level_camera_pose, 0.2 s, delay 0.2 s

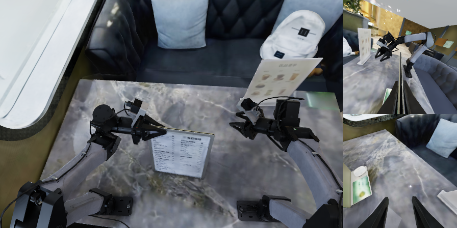R 209 687 308, -67 56 49, 61 4 79, 49. L -65 572 225, 99 0 -16, -15 -32 -93, 11. Camera 847, -6 89 44, 100 6 0
R552672327433556549561504579049 L484643306599500484485468407011

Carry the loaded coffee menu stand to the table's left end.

R554663332433551554564501577048 L484643306599500484485468407000
